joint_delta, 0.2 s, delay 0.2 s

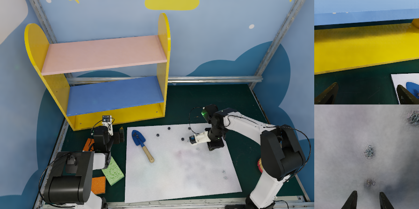R joints 22 104 69 -56 0 -72, 296 -193 40, 0 0 -100, 100 5 0, 31. L joints -2 89 24 39 1 -1, 388 295 68, 89 -4 -46, -3 -100 3, 92. Camera -123 97 875, 64 -3 -77, -3 -100 2

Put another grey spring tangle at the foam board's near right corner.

R497512496516497496501
